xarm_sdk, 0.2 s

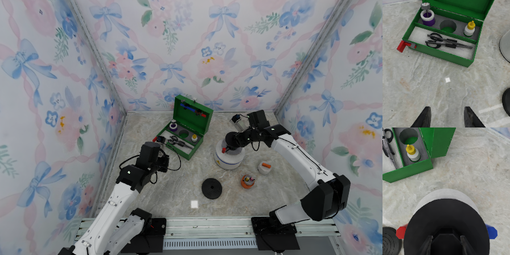R 367 -148 222, 46 33 -82, 58 -81 0, 30. L 257 215 224, 66 -21 -72, -27 -96 3, 39. Camera -94 95 902, 61 -2 -79, -1 -100 1
right.set_servo_cartesian([366.6, -147.8, 222.0, 179.9, -34.8, 35.8])
right.set_gripper_position(276)
left.set_servo_cartesian([257.1, 214.6, 224.1, 177.6, -44.0, -14.1])
left.set_gripper_position(360)

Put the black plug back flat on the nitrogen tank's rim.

right.set_servo_cartesian([368.2, -146.6, 220.9, 180.0, -35.3, 36.0])
right.set_gripper_position(210)
left.set_servo_cartesian([257.1, 214.6, 224.0, 177.6, -43.9, -14.1])
left.set_gripper_position(364)
